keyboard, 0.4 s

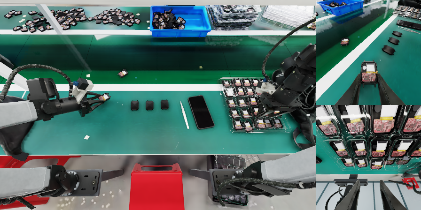R 428 473 179, -1 95 -32, 100 1 -1, 42. L -250 499 261, 70 53 49, 59 -4 -80, 36. Camera 562, 1 91 42, 100 -1 0

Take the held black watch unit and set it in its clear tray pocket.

R> a40 r10 w8 i2 e5 l1 x1 L> d41 r7 s16 i2 q1 l2 x36
